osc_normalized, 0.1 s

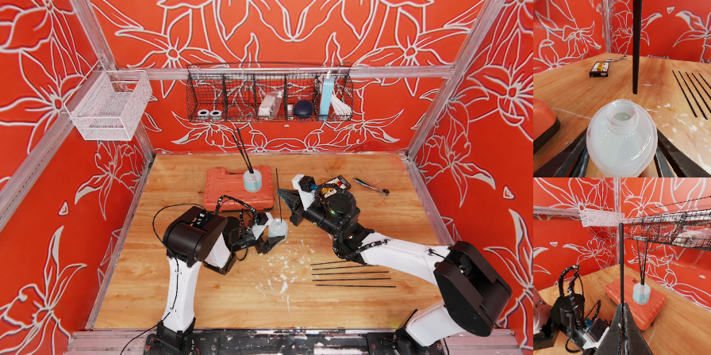R 343 26 253, 63 78 -2, 78 -63 0, 2. L 345 35 40, 41 -90 -18, -91 -42 1, 68. Camera -130 69 877, 65 0 -76, 0 -100 0

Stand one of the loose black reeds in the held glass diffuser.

[0.010, 0.022, -0.006, 0.000, 0.000, 0.000, 1.00, 0.005, -0.006, 0.012, -0.010, -0.014, 0.004, -0.28]
